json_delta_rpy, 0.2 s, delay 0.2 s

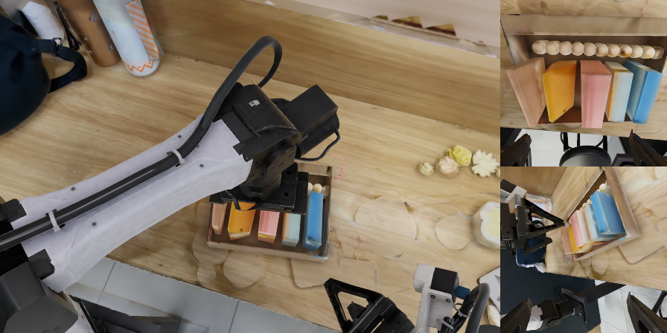R 169 -120 173, 50 69 -53, -12 -55 -83, 92. L 283 33 137, 3 -3 -100, 17 -98 4, 91. Camera 110 -4 704, 36 11 -93, 29 -96 0

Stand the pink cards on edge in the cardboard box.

{"left": {"position": {"x": 0.0, "y": -0.6, "z": -0.3}, "grip": 1.00}}
